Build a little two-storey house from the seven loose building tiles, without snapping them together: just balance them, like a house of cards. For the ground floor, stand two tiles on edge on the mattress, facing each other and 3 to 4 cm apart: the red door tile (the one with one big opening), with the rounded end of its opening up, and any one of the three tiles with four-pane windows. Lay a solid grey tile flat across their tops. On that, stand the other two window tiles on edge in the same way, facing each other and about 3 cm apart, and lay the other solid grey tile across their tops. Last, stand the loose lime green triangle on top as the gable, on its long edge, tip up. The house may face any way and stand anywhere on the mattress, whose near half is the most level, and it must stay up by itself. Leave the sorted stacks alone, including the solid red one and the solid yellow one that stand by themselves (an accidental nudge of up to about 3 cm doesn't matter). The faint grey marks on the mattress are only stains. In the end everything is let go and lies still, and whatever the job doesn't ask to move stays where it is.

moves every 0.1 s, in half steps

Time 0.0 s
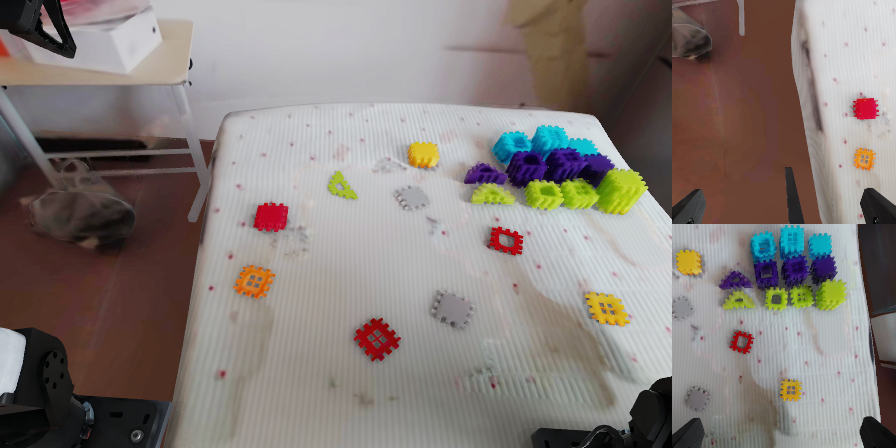C548 R598548339504588547600499493095 L422548350504588547600499492095

R490528507508504500500
R479554514516508500500
R476564517522510498500
R479550529532514495500
R485540544540516495500
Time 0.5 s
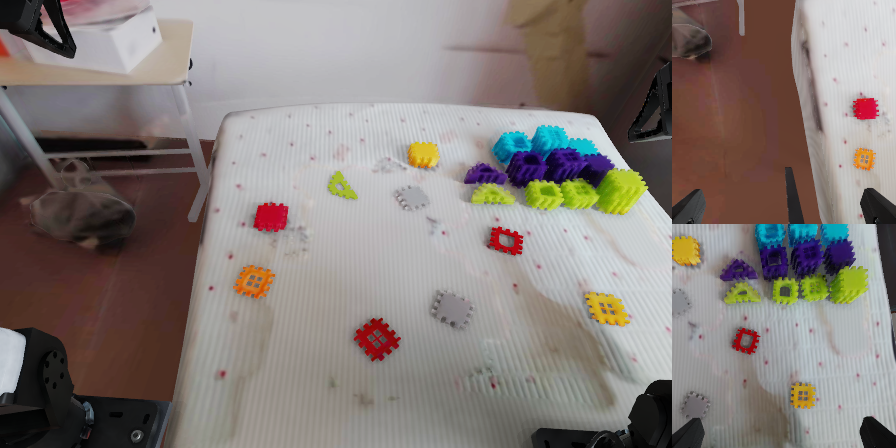C548 R592563338505587550600499492095 L422548350504588547600499492095

R482548547542518495500
R491526542534516497500
R491522544536518496500
R491524548538520496500
R483546542536520496500
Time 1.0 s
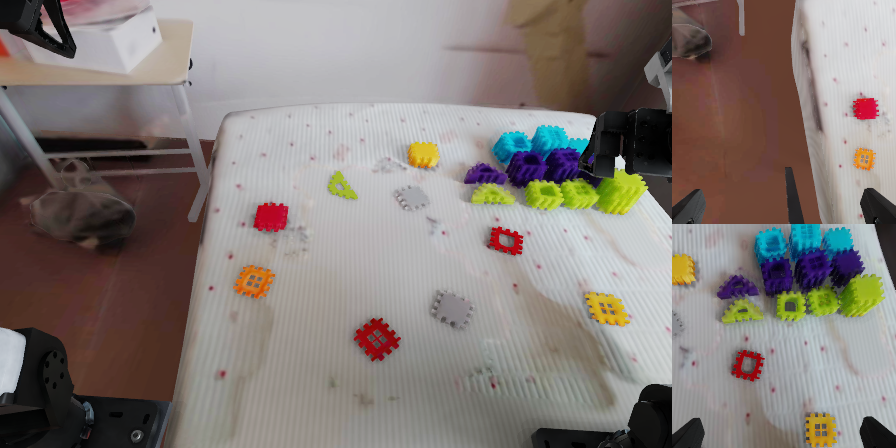C548 R587577342510579560599498486095 L422548350504588547600499492095

R491526536531516498500
R495520541532518497500
R491522544536520496500
R482542540534520497500
R488526532529518498500
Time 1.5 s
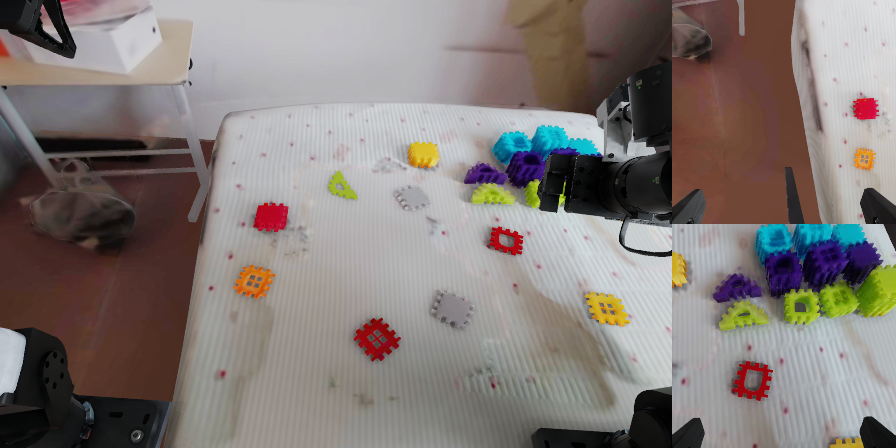C548 R583589345515574566598497481095 L422548350504588547600499492095

R492522538529520498481
R489526542531520500481
R480550539529520498490
R490534530525518499500
R489526536527518501500
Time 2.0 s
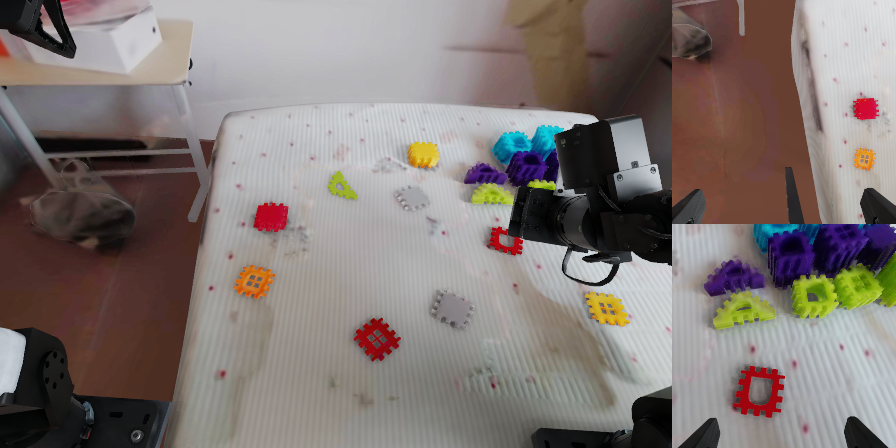C548 R578604348522568570597495475076 L422548350504588547600499492094

R486520541532520502500
R482536538527518501500
R489522526523516500500
R497508526523516502500
R499502527524514504500
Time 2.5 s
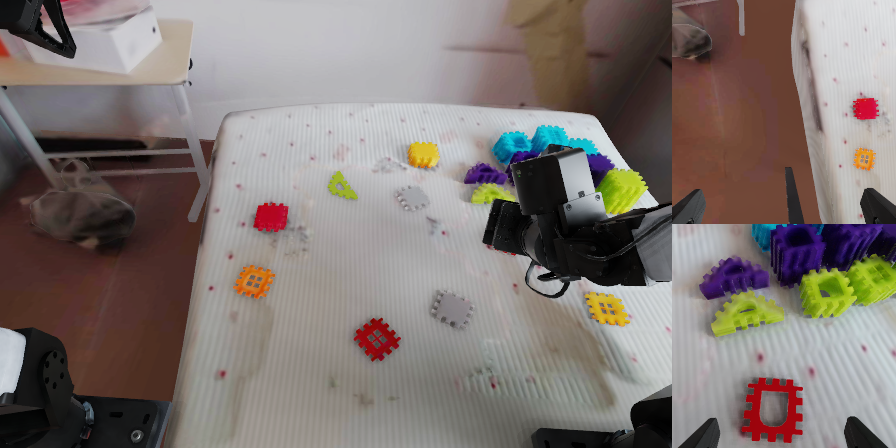C548 R575612352527563573595496469076 L422548350504588547600499492094

R500514521519512503500
R499518513515510502500
R499508513515508502500
R499500513515508502500
R503500510513506501500
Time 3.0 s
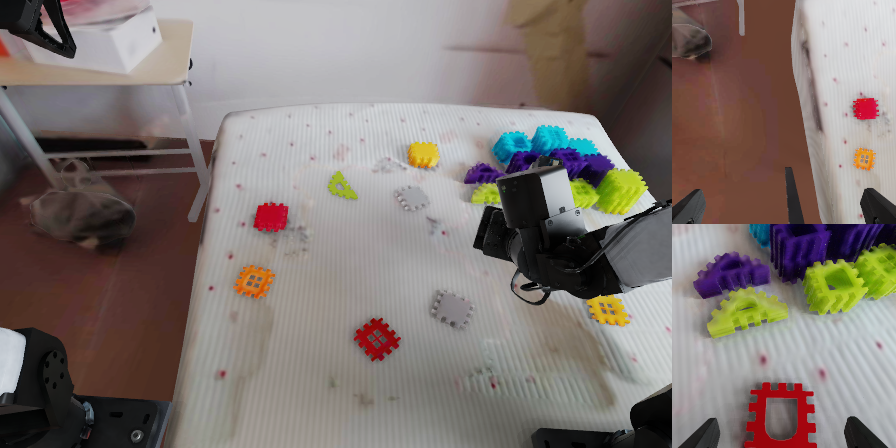C548 R574617353528560574594498466076 L422548350504588547600499492094

R504504507510506499500
R505508505508506500500
R504510505508506500500
R505506503506504500500
R503500503506504500500
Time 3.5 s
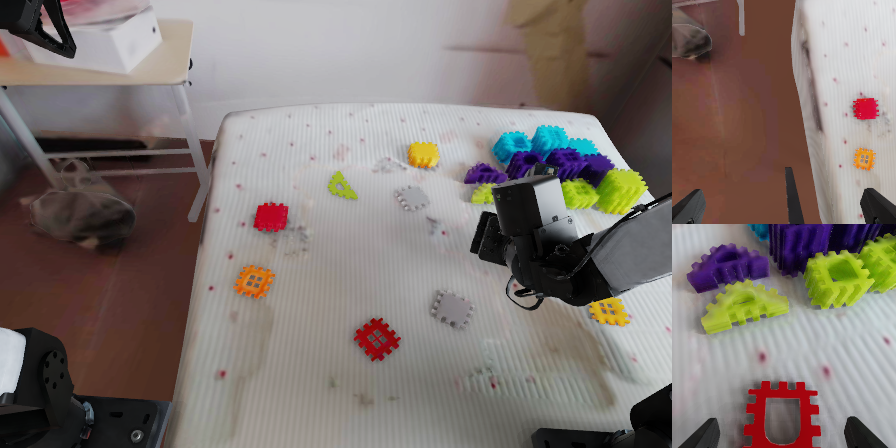C548 R574620353529560575594498466076 L422548350504588547600499492094

R503494503508504500500
R503494503506504500500
R504496501506504498500
R504496501504504499500
R506496500504504499500
R506496500504504499500
R506496500
R506496500
R506496500
R506496500
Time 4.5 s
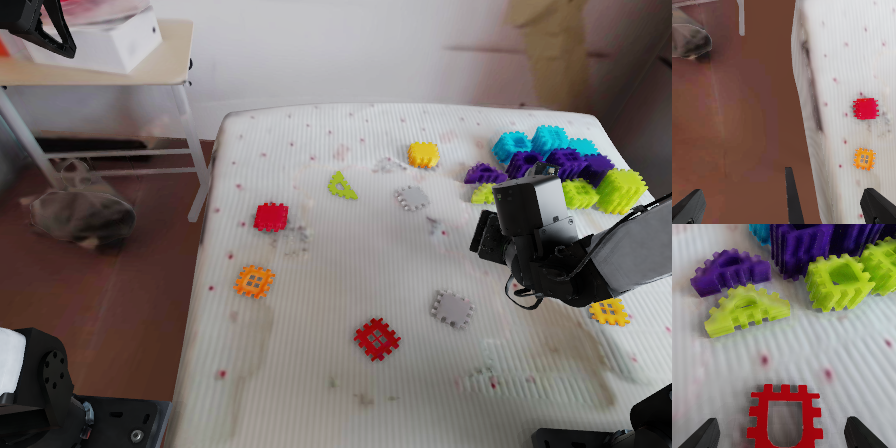C548 R574620354529559576594499466076 L422548350504588547600499492094

R504496501
R504498499
hold
hold
hold
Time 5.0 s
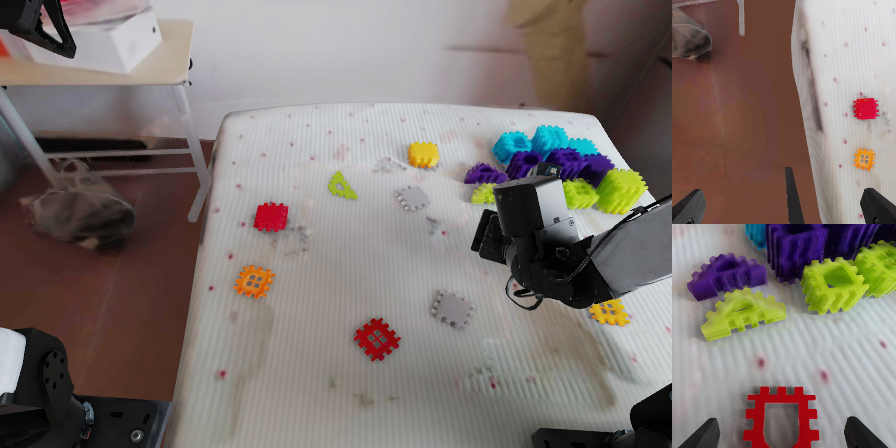C548 R575619354530558576593499464076 L422548350504588547600499492094

hold
R500506500
R498512501
R498518501502500501500
R498516501
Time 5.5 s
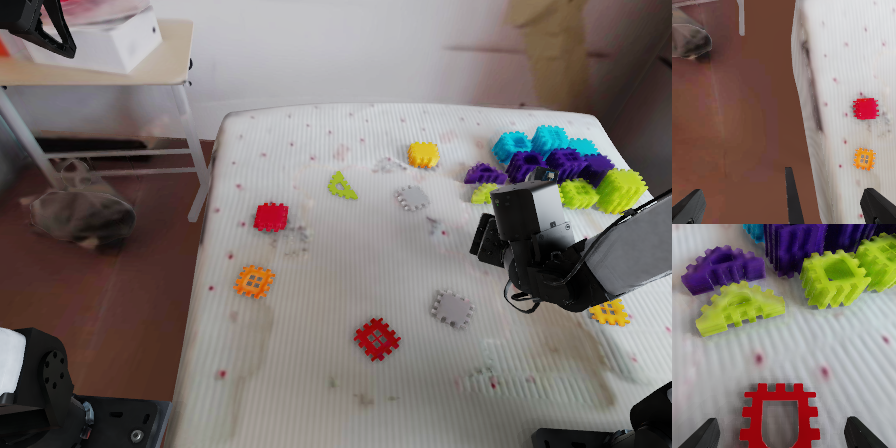C548 R575622353530558576593498464076 L422548350504588547600499492094

R499514502
R495510505505500503500
R496508507
R497506505
R497504505
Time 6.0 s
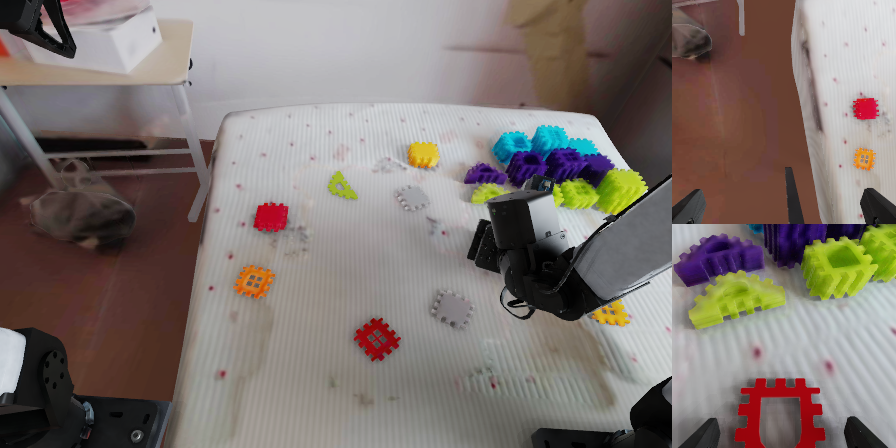C548 R575625354530557576593499464076 L422548350504588547600499492094

R499504502
R498504501
R500506500
R499506498
R499504498
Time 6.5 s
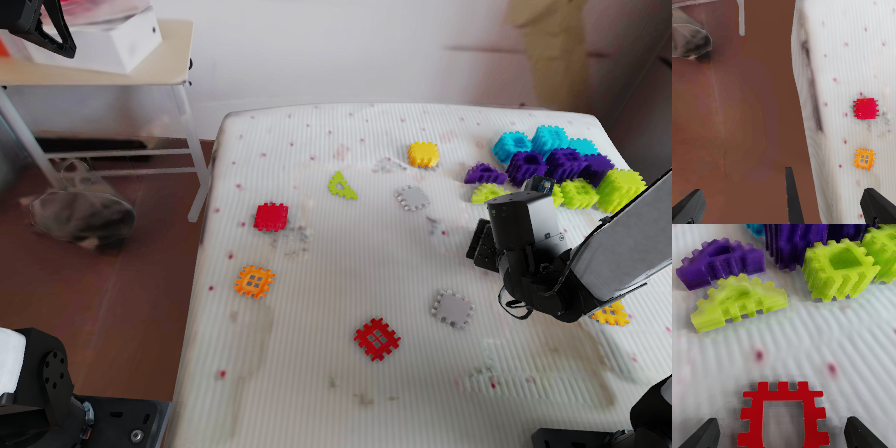C548 R575625354530556577593501463076 L422548350504588547600499492094

R499504498
R499504498
R499504498
R499504498
R499504498
R499504498
R499504498
R499504498
R499504498
R499504498
R499504498
R499504498
R499504498
R499504498
R499504498
R499504498
R499504498
R499504498
R499504498
R499504498
R499504498
R499504498
R499504498
R499504498498500501493
R499504498498500501493
R503504497498500499460
R505504495498500499460
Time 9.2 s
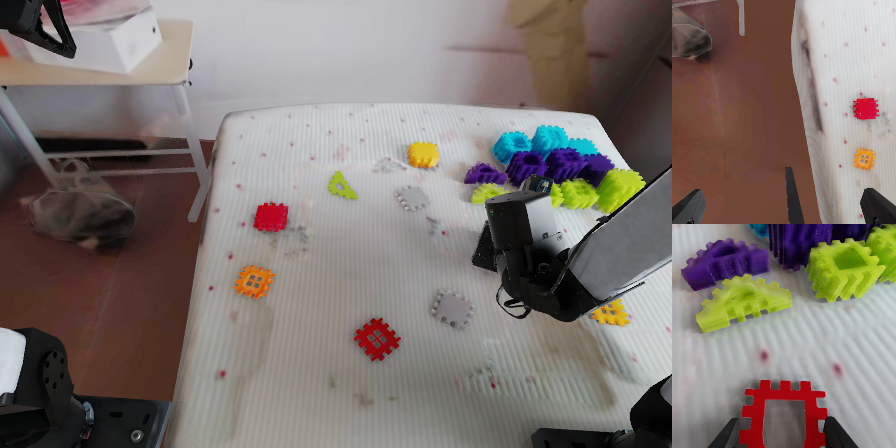C548 R574625355529556578593502464049 L422548350504588547600499492094

R507504494498502499460
R507504494498502499460
R507504494498502499460
R507504494498502499460
R507482494492504500490
